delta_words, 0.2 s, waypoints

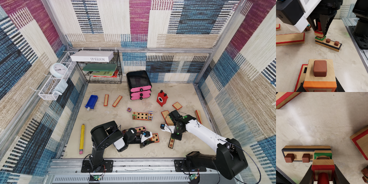R 270 860 285, 0 100 0, 38 0 93, 31. L 108 865 262, 96 27 10, 11 0 -99, 31. Camera 911, 1 78 63, 100 -1 0

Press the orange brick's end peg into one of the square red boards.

R right 3 down 4 near 5 tipnear 1 close 31 L right 0 close 31
